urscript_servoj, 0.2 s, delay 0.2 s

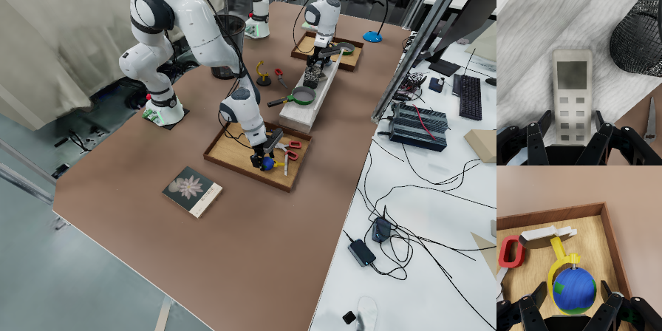R joints -2 28 -1 -131 14 181 -12, 618 -578 36, 38 -2 -93, -7 -100 -1, 83. L joints -54 40 23 -93 -19 129 18, 574 146 83, 0 0 -100, -66 -75 0, 71. Camera 839 -1129 866, -29 49 -82, 87 49 -1
servoj([-0.0348, 0.4928, -0.0100, -2.2843, 0.2444, 3.1644, -0.2122]) # right
rq_move(14) # right
servoj([-0.9349, 0.7064, 0.4006, -1.6232, -0.3343, 2.2523, 0.3224]) # left
rq_move(49) # left

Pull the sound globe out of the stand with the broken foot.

servoj([-0.0342, 0.4952, -0.0093, -2.2858, 0.2457, 3.1739, -0.2136]) # right
rq_move(168) # right
rq_move(48) # left
